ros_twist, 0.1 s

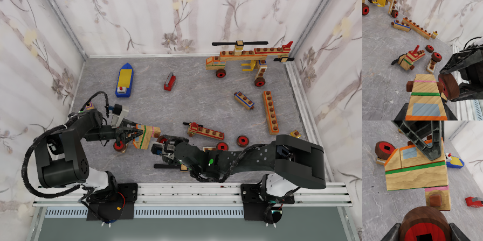R 170 96 131, 59 69 -42, 77 -33 54, 51. L 214 190 154, 18 -97 -19, -85 -25 47, 31. Camera -127 9 879, 47 2 -88, 1 -100 -2

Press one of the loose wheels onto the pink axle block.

right_twist: {linear: {x: 0.000, y: 0.000, z: 0.000}, angular: {x: 0.00, y: 0.00, z: 0.00}}
right_gripper: {position: 0.010}
left_twist: {linear: {x: 0.000, y: 0.000, z: 0.000}, angular: {x: 0.00, y: 0.00, z: 0.00}}
left_gripper: {position: 0.000}
